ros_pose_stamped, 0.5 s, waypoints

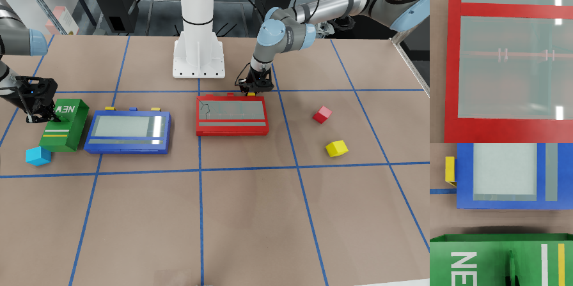R 415 -528 112, 0 0 -100, 100 -2 0, 4. L 259 233 42, -2 0 -100, -2 -100 0, 37. Camera 803 7 704, -41 7 -91, 5 100 5
right_pose: {position: {x: 0.4152, y: -0.5276, z: 0.1116}, orientation: {x: 0.715, y: 0.700, z: -0.003, w: 0.000}}
right_gripper: {position: 0.0041}
left_pose: {position: {x: 0.2593, y: 0.2335, z: 0.0420}, orientation: {x: -1.000, y: 0.008, z: 0.009, w: 0.001}}
left_gripper: {position: 0.0367}

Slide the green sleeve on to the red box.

right_pose: {position: {x: 0.4153, y: -0.5287, z: 0.1195}, orientation: {x: 0.714, y: 0.700, z: -0.003, w: 0.000}}
right_gripper: {position: 0.0000}
left_pose: {position: {x: 0.2591, y: 0.2335, z: 0.0419}, orientation: {x: -1.000, y: 0.009, z: 0.009, w: 0.001}}
left_gripper: {position: 0.0002}
